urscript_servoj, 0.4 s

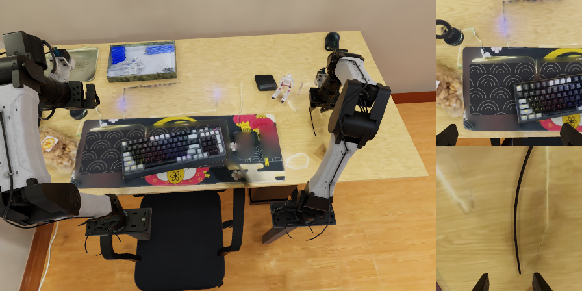R joints -17 116 92 -65 -1 -9, 375 -418 78, 2 1 -100, -14 -99 -1, 40. L joints 12 78 97 -84 5 10, 276 352 305, 43 0 -90, 0 -100 0, 95. Camera -165 -25 862, 46 -1 -89, -4 -100 -1
servoj([-0.2888, 2.0255, 1.6123, -1.1373, -0.0113, -0.1538]) # right
rq_move(146) # right
servoj([0.2104, 1.3578, 1.6976, -1.4737, 0.0898, 0.1829]) # left
rq_move(0) # left

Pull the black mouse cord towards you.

servoj([-0.3006, 2.0834, 1.6458, -1.1426, -0.0046, -0.1523]) # right
rq_move(147) # right
